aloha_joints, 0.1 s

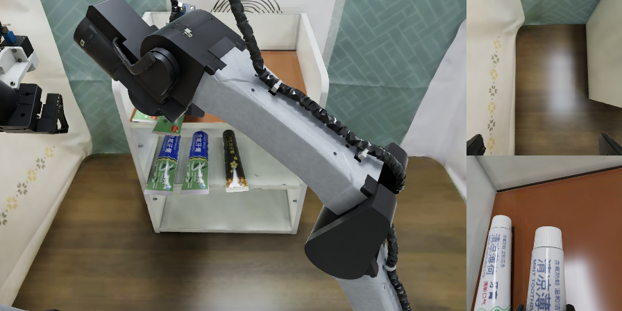R joints 62 120 145 -78 48 54, 326 77 357, 84 1 -54, -8 -99 -14, 32. L joints 12 76 99 -83 5 11, 274 315 317, 50 2 -86, 0 -100 -2, 93. Camera -141 -17 660, 72 1 -70, 2 -100 0
[0.210, 1.325, 1.729, -1.456, 0.085, 0.189, 1.00, 1.080, 2.095, 2.537, -1.364, 0.833, 0.941, 0.34]

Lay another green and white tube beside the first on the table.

[0.210, 1.325, 1.729, -1.456, 0.085, 0.189, 1.00, 1.093, 2.070, 2.510, -1.319, 0.905, 0.934, 0.00]
